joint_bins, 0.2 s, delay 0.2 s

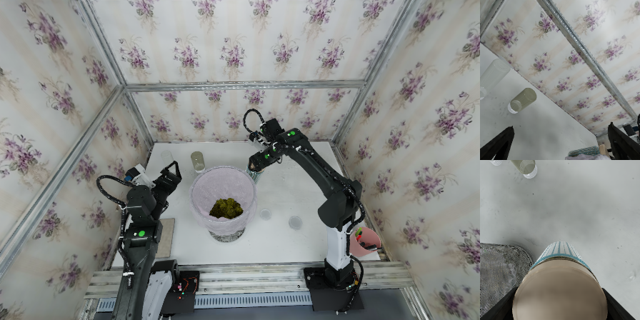R joints 29 117 122 -69 -12 -4, 398 -36 226, 28 39 -88, 61 -78 -15, 75. L joints 4 39 38 -5 8 -49, 296 298 317, 99 -7 -10, 3 -65 76, 92. Camera -127 53 878, 64 -2 -77, -2 -100 0

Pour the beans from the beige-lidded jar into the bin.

128 126 129 129 126 138 160 128 128 128 128 128 128 255
